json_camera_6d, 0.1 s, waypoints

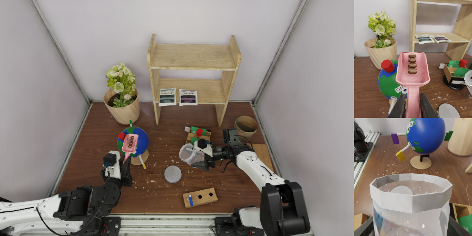R 78 175 805, -90 19 40, 11 -78 62, 77. L -193 155 668, 19 -65 74, 98 12 -14, 22. Camera 883, 0 -64 -77
{"right": {"position": [0.078, 0.175, 0.805], "rotation": [-0.426, -0.601, -0.676, 0.108, -0.776, 0.622], "gripper": 0.077}, "left": {"position": [-0.193, 0.155, 0.668], "rotation": [-0.005, -0.752, -0.659, 0.983, 0.119, -0.143], "gripper": 0.022}}

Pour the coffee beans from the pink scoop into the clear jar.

{"right": {"position": [0.037, 0.211, 0.807], "rotation": [-0.301, -0.522, -0.798, -0.092, -0.817, 0.569], "gripper": 0.064}, "left": {"position": [-0.172, 0.208, 0.668], "rotation": [0.022, -0.751, -0.660, 0.949, 0.223, -0.223], "gripper": 0.016}}
